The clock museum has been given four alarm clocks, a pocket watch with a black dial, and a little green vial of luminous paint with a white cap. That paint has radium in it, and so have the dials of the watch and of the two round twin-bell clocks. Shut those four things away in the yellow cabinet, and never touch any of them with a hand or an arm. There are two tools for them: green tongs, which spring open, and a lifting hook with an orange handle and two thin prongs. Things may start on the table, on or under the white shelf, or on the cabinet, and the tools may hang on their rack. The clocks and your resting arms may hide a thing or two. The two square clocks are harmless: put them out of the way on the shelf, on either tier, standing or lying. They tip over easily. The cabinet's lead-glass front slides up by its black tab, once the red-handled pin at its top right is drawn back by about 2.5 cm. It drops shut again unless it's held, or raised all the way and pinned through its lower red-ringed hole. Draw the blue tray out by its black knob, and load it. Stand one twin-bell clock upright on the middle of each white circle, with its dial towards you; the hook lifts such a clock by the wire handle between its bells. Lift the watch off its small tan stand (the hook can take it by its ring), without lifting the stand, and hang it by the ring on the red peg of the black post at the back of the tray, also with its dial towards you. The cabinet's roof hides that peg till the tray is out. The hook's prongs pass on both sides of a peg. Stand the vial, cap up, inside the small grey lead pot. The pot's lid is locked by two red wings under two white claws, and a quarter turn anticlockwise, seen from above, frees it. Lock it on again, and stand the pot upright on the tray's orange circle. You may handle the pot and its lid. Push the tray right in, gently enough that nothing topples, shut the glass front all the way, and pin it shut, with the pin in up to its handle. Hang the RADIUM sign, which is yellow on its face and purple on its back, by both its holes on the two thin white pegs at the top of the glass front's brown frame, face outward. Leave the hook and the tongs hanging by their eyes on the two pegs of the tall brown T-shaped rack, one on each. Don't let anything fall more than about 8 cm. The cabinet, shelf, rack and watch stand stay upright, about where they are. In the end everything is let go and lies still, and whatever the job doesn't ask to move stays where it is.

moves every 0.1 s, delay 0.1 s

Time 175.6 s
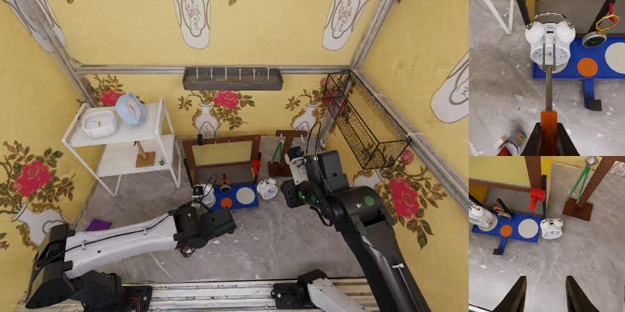C550 R540629327482576562596500528040 L473666317490579560599503512016

L502493483
L499494490499499498490
L499497497
L499501499498499499490
hold
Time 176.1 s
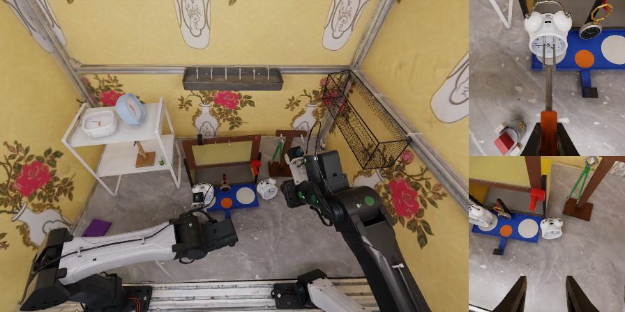C550 R540629327482576562596500528040 L474665313491579560599502512016

L500501498
L500501498
L500501498
L500501498
L500501497
L500501497
L500501498
L500501497
L500501498
L500501498
L500501498
L500501497
L524507495497507497490
L548513492497513494490
L574519491500520494490
L591523489502524494490
L596531486502525493490
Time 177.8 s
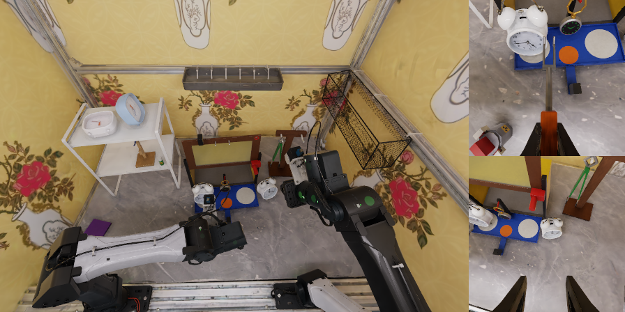C550 R540629327482576562596500528040 L485669312498579562600501501016

L594537485500524491490
L567553485498519495490
L544566486497515499490
L522561488497510502490
L508555490497507503490
